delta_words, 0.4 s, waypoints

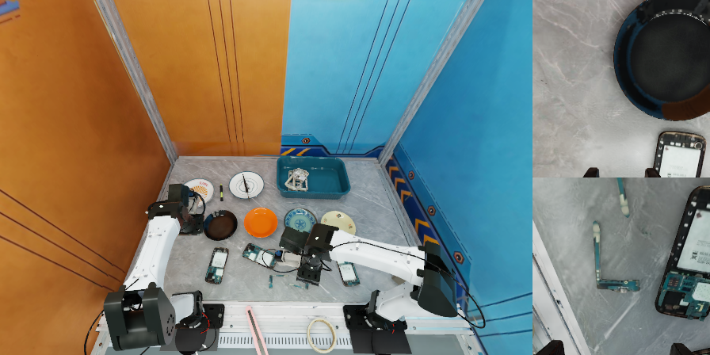R 141 767 238, 1 100 -1, 26 0 97, 59. L -259 733 383, 0 95 32, 100 0 0, 27. Camera 874, 0 76 65, 100 0 0

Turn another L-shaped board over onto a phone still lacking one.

R right 18 down 95 near 6 tipaway 0 close 1 L right 0 open 1
